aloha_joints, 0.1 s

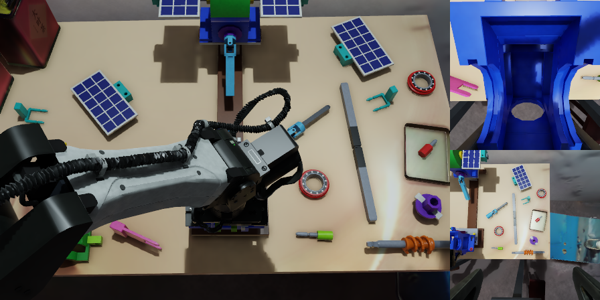R joints -12 77 99 -84 -7 -12, 280 -352 482, 48 2 -88, 2 -100 -1, 94. L joints -57 121 77 -43 -5 -57, 222 -5 149, 10 1 -99, 0 -100 -1, 76. Camera 12 -7 856, 41 0 -91, -1 -100 -1
[-0.997, 2.105, 1.339, -0.751, -0.094, -0.992, 0.81, -0.216, 1.352, 1.731, -1.459, -0.121, -0.206, 1.00]

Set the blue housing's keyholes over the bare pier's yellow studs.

[-0.991, 2.099, 1.374, -0.747, -0.134, -0.992, 0.36, -0.216, 1.352, 1.731, -1.459, -0.121, -0.206, 1.00]
